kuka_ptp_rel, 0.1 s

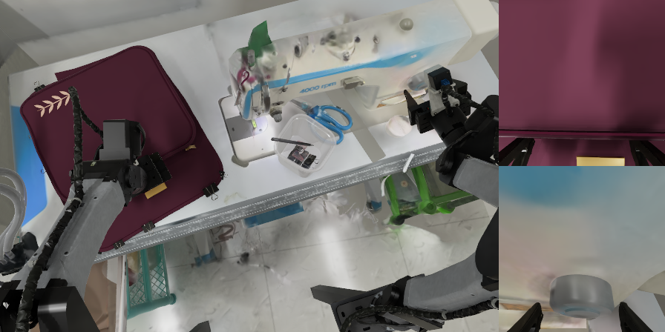R joints -39 104 43 38 -30 -35, 408 -478 102, 94 -13 -33, 1 -93 37, 72. L joints -14 112 75 -38 -10 -26, 409 179 27, 29 11 -95, 24 -97 -4, 93. Camera 143 -10 751, 30 -7 -95, -29 -96 -1

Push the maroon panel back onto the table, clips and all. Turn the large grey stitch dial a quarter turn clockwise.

R: PTP_REL {A1 0.03, A2 -0.11, A3 -0.03, A4 -0.08, A5 0.03, A6 0.03}
R: GRIP(72.4)
L: PTP_REL {A1 0.16, A2 0.73, A3 1.04, A4 -0.26, A5 -0.18, A6 0.04}
